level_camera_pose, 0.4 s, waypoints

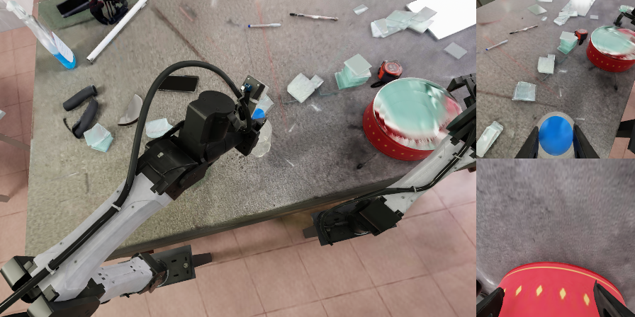R 607 717 410, -13 98 13, 23 16 -96, 88. L -2 490 272, 55 55 63, 75 1 -66, 32. Camera 776, -8 94 34, 100 9 0
R652679353487598513523516404088 L499622318555555563575501434032

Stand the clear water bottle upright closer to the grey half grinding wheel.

R650678351485598511524514404088 L494623332550555567580500440014
